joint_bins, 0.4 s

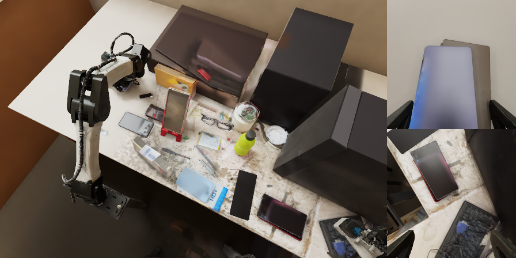R joints -48 77 71 -85 -23 -110, 189 -422 191, 29 26 -92, 86 -49 13, 93. L joints 11 139 107 -45 -49 -72, 468 531 41, 0 77 -64, 100 -1 -1, 93. Camera 84 -32 794, 36 17 -92, 42 -91 0

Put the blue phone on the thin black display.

128 128 128 128 128 128 255 128 128 128 129 131 129 95
